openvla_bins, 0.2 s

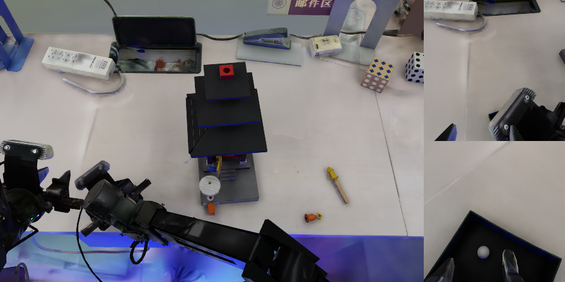R -231 128 878, -47 -11 88, 74 -60 32, 37. L -279 59 699, 14 -43 89, 99 13 -9, 42. Camera 862, -1 -48 -88

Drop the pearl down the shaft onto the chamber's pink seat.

128 128 128 128 128 128 105 128 128 128 128 128 128 125
